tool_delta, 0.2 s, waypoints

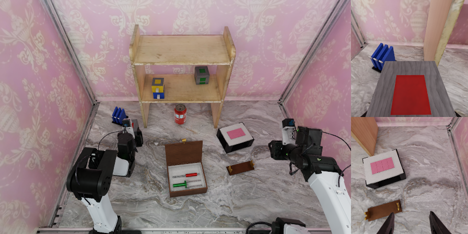R 399 684 416, 0 71 71, 100 1 -1, 49. L -217 784 566, -9 27 96, 100 0 10, 62. Camera 883, 0 77 64, 100 1 0

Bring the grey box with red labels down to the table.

R500500500500500500501 L475473507497502501494
